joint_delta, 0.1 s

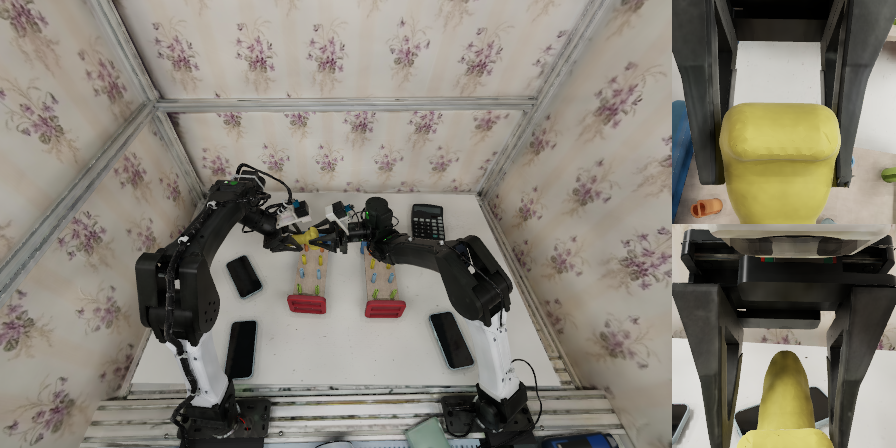R joints 30 129 83 40 -64 -5, 391 107 195, -8 100 -3, 100 8 0, 37. L joints -7 111 99 -68 43 75, 385 146 185, 4 -69 -73, -100 -8 2, 53. Camera -56 57 793, 63 -2 -77, -2 -100 1

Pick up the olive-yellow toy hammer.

R499499503500493509463 L503494496511520499500
